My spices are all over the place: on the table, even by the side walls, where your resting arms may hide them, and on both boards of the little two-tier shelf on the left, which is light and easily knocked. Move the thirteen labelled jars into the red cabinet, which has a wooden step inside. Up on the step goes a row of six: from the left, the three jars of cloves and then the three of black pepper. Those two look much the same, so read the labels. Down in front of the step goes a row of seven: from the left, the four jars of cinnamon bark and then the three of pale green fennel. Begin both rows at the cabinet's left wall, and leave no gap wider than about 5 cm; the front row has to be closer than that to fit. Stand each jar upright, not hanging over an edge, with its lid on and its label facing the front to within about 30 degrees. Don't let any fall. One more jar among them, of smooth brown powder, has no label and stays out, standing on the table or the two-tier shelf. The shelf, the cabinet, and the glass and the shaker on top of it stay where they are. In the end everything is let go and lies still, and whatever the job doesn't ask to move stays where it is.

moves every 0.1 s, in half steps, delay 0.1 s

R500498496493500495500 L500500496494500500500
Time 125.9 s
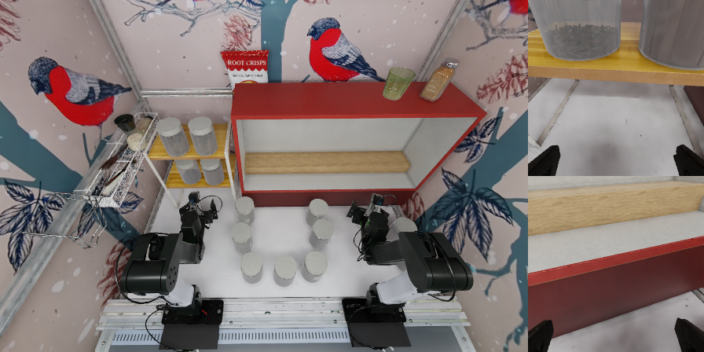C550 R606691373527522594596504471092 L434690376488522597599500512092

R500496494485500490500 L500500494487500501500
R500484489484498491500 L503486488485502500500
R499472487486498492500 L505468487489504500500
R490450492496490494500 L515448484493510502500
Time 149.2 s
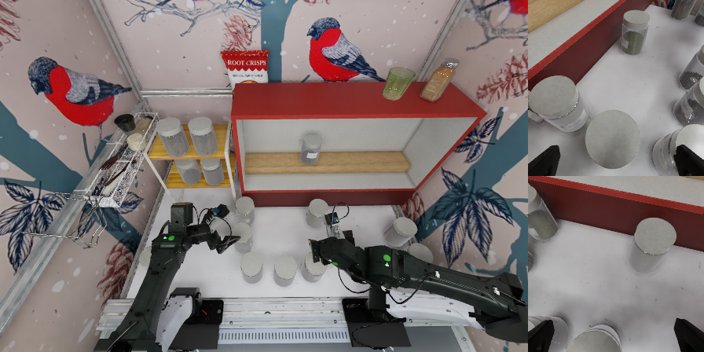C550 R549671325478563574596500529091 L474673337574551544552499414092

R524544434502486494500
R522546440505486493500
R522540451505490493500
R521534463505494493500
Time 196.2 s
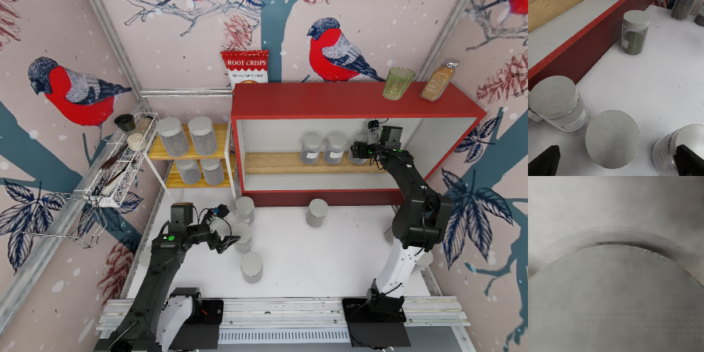C550 R605660427492555583600501509080 L474673337574551544552499414092

R501478513507500498500
R502484512509500499500
R501490509510500497500
R501496509510502497500
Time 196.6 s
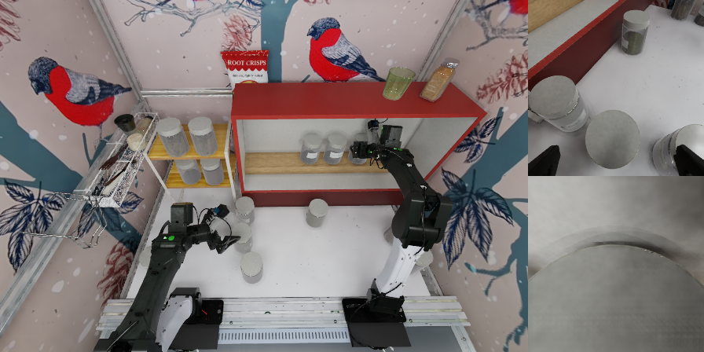C550 R605660427491556582600502510080 L474673337574551544552499414092

R500500506510502497500
R499504504510502497500
R499504502507502498500
R499504502
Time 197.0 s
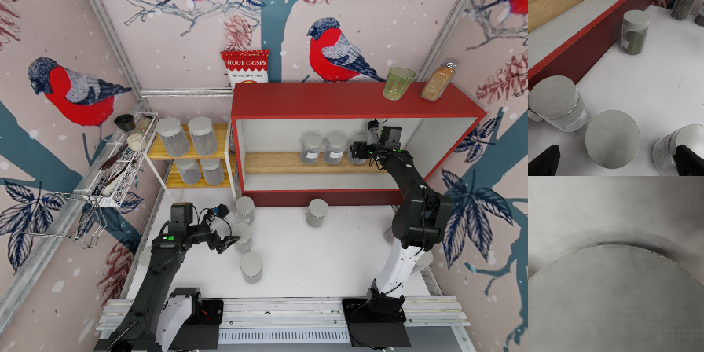C550 R605661427491554584599501510080 L474673337574551544552499414092

R501504503
R501504503
R499504502
hold
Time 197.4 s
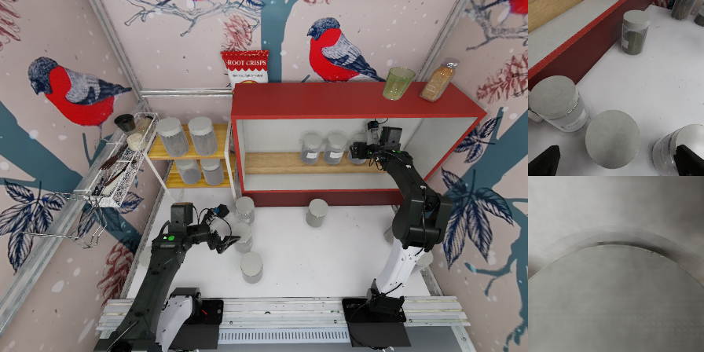C550 R605661427491553584599501510080 L474673337574551544552499414092

hold
hold
hold
hold
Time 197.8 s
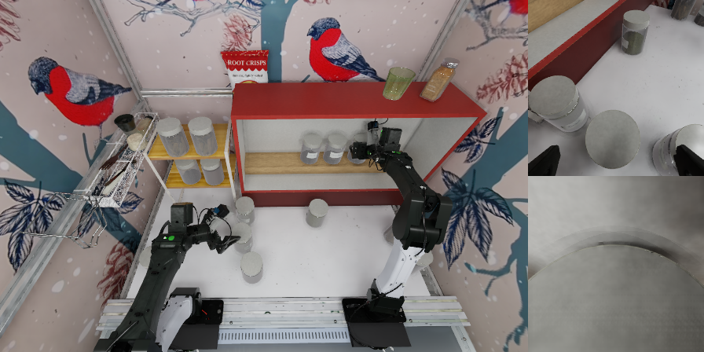C550 R605661427491552585599501510080 L474673337574551544552499414092

R500502500499502497514
R500502500498502499512
R502500501500500500508
R507486505
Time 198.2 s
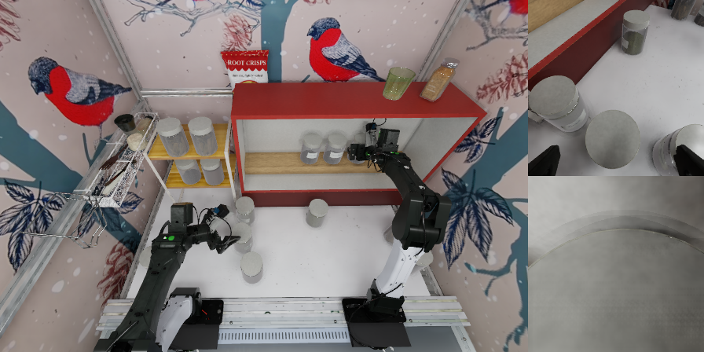C550 R604663427491555583599501510091 L474673337574551544552499414092

R509486506
R509486506
R510468480
R509452456504498501500
R508440430
R509426413
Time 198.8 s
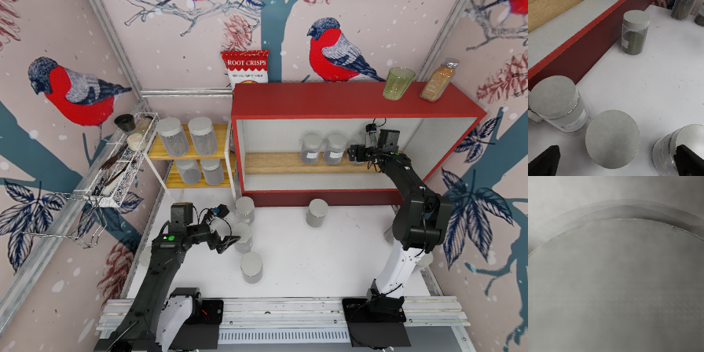C550 R604663424491556582600502510091 L474673337574551544552499414092

R511418407506500500500
R513424408507502498500
R520452411501510498500
R527476412496516499500
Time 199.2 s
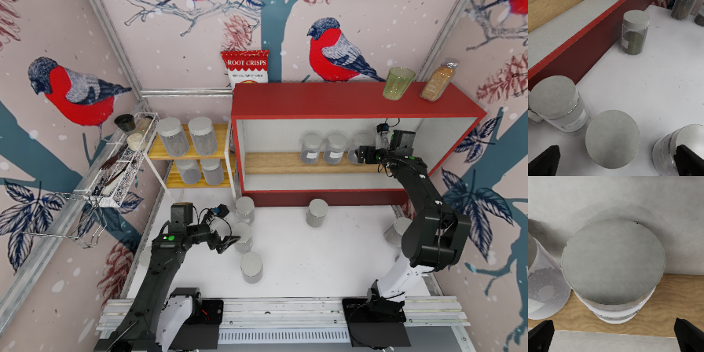C550 R606652411493554584600502507091 L474673337574551544552499414092

R530498413492522499500
R535508413489526500500
R537514412489530500500
R539514412491532501500
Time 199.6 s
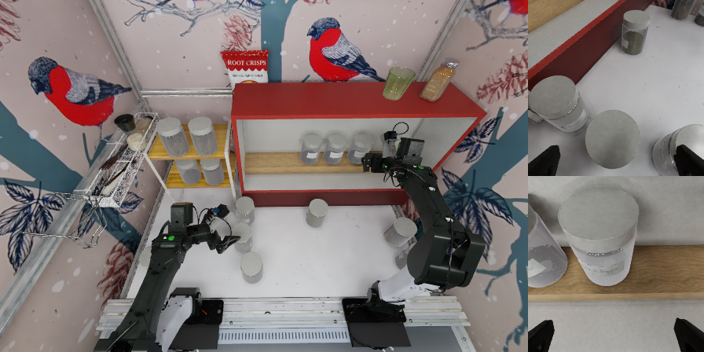C550 R610654397501559581600502497091 L474673337574551544552499414092

R539514412491534501500
R538514414491534501500
R538516414491534501500
R539520412491534501500
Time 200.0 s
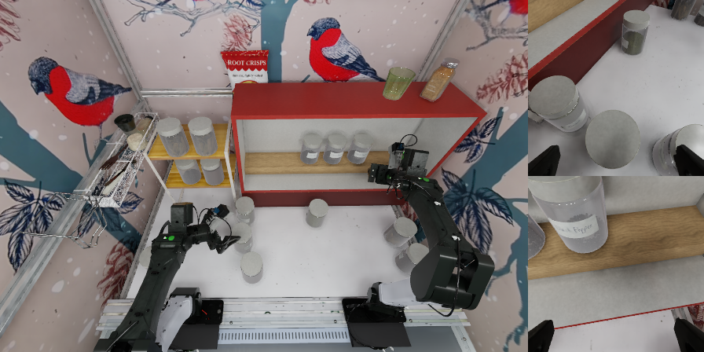C550 R614658384512563576598501483091 L474673337574551544552499414092

R539522412491534501500
R539524412491534501500
R537524413490534503500
R535524413490534503500
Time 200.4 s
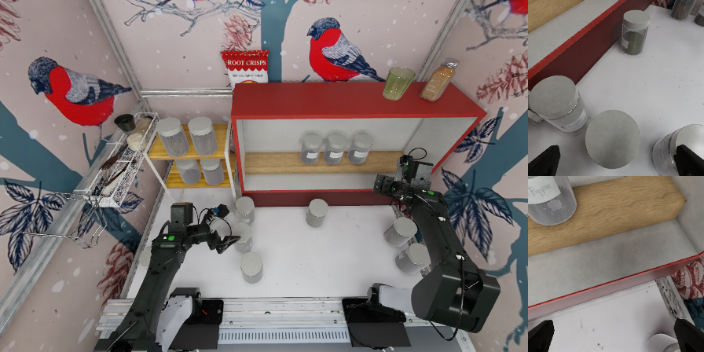C550 R619662372523568570595501468091 L474673337574551544552499414092

R535524413490534503500
R534528410490534503500
R534528410490534503500
R532530409490534503500
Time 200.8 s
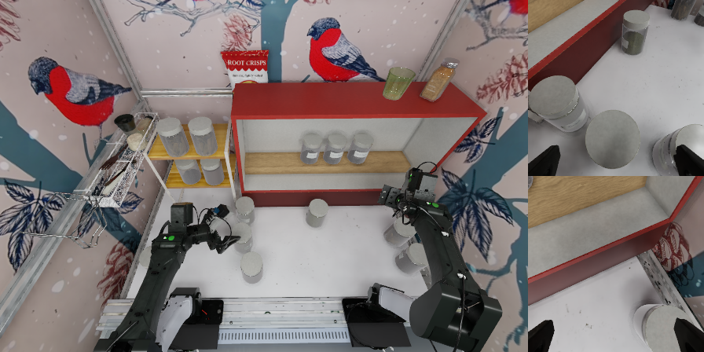C550 R623666361531571563590500456091 L474673337574551544552499414092

R529528410490534504500
R527528410490534504500
R527530410490536504500
R525532409490536504500
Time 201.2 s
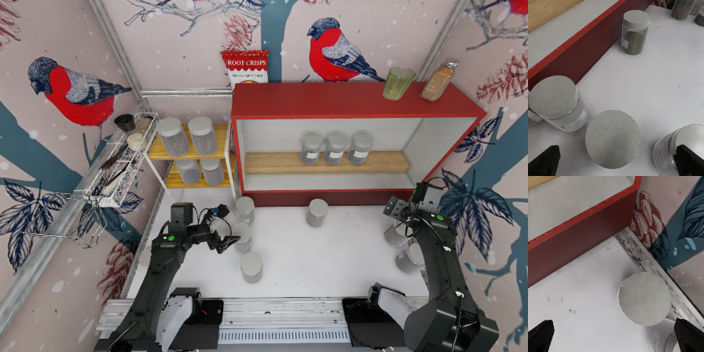C550 R627671347539575553580500441091 L474673337574551544552499414092

R524532408491534505500
R523532410492534503500
R522530412492532503500
R520530418492532503500
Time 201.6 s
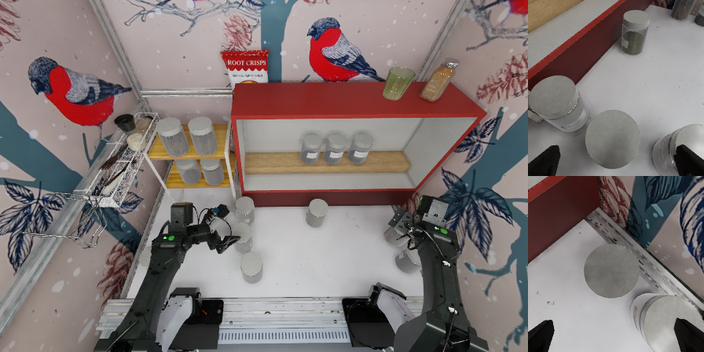C550 R630675336545577545571500430091 L474673337574551544552499414092

R515522439494524504500
R512522447495520502500
R510522452497518503500
R508524452497518503500
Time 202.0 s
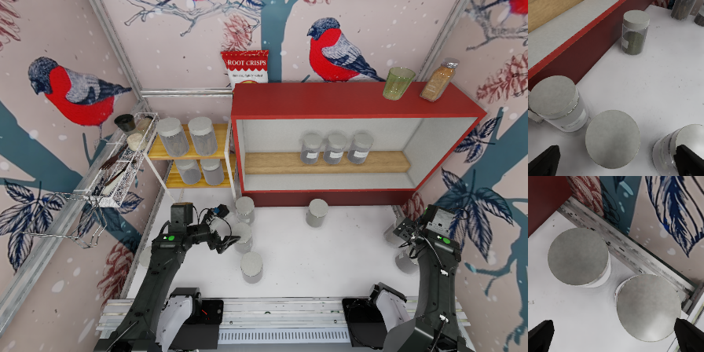C550 R633679327548579537562499422091 L474673337574551544552499414092

R507518462497516503500
R505516470499512502500
R507516477500510500500
R509516478500510500500
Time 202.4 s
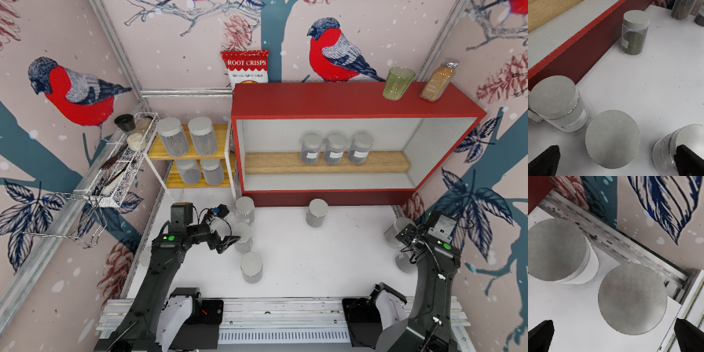C550 R634682321550581532556499417091 L474673337574551544552499414092

R510512485501508498500
R511508487503508499500
R511510489503506497500
R509506493503506497500
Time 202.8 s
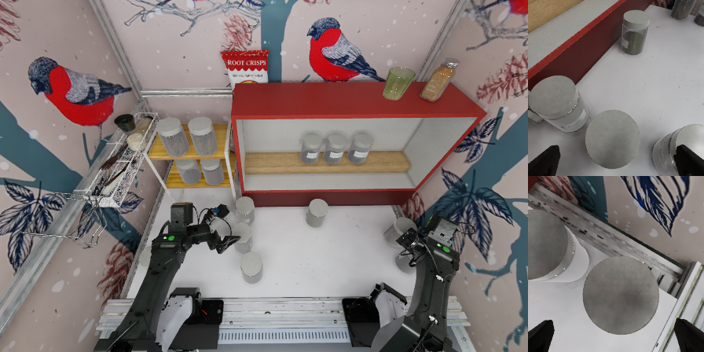C550 R635685319550582529552498415091 L474673337574551544552499414092

R505502498
R506496500
R506494500
R504496500
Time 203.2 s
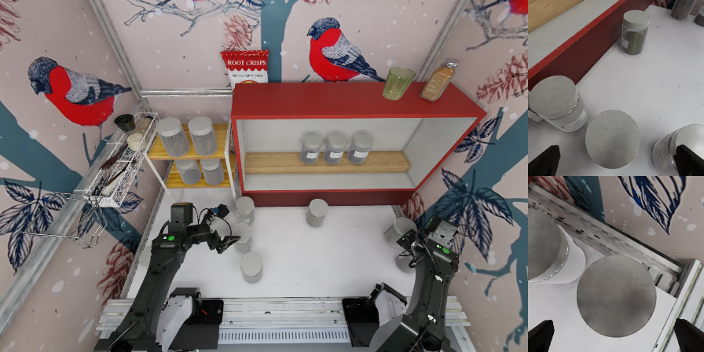C550 R635686319550581529551499414091 L474673337574551544552499414092

R504496500
R503496499
hold
hold
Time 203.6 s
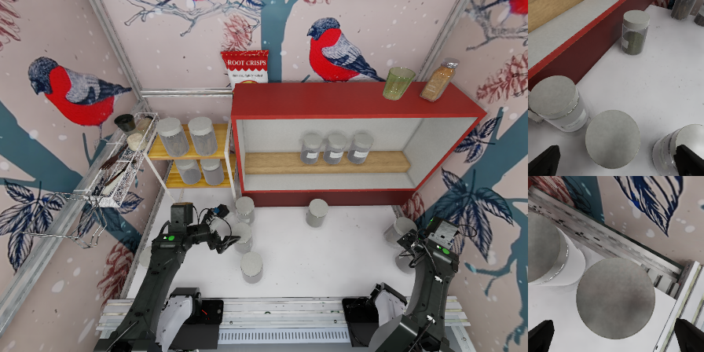C550 R636685319551580530551499414091 L474673337574551544552499414092

hold
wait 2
R515516512504500495500
R531532525510498491500
R531546525507498492500
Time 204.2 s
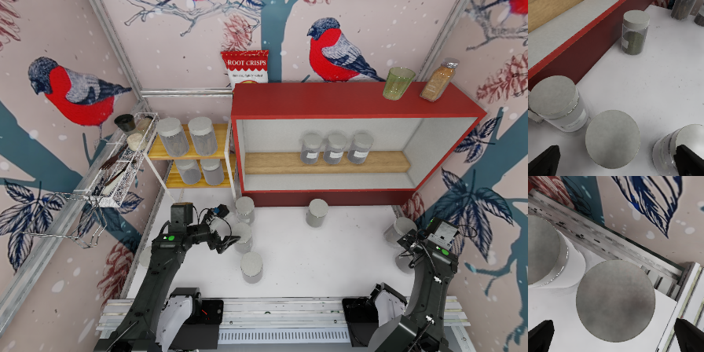C550 R637688319553579530550500413091 L474673337574551544552499414092

R527542524507498494500
R522534526507496494500
R521530523507496494500
R519532523506496496500
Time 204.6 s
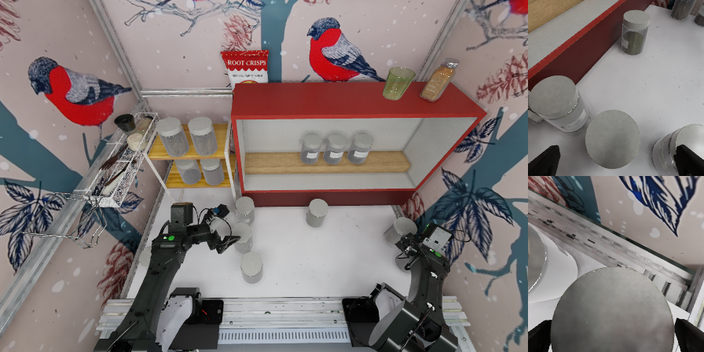C550 R640697320553579530549500413091 L474673337574551544552499414092

R517530522506494496500
R510538513501494498500
R504540506497496501500
R502530505
